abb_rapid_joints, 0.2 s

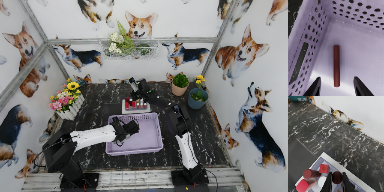R joints 27 128 103 -13 -9 -7, 532 17 132, 60 51 -61, 65 -76 1, 17. L joints -56 96 60 -47 -29 -76, 237 97 70, 45 18 -87, 38 -93 0, 53. Camera -129 -44 889, 64 -2 -77, -3 -100 0
T_ROB_R: MoveAbsJ [27.4,127.5,103.2,-13.2,-8.8,-7.0], vmax, fine, tool0;
T_ROB_R: g_MoveTo 16.8;
T_ROB_L: MoveAbsJ [-55.6,95.6,60.0,-47.2,-28.7,-75.8], vmax, fine, tool0;
T_ROB_L: g_MoveTo 53.4;

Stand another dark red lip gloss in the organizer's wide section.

T_ROB_R: MoveAbsJ [27.3,127.9,101.1,-10.8,-8.9,-7.0], vmax, fine, tool0;
T_ROB_R: g_MoveTo 2.1;
T_ROB_L: g_MoveTo 53.7;
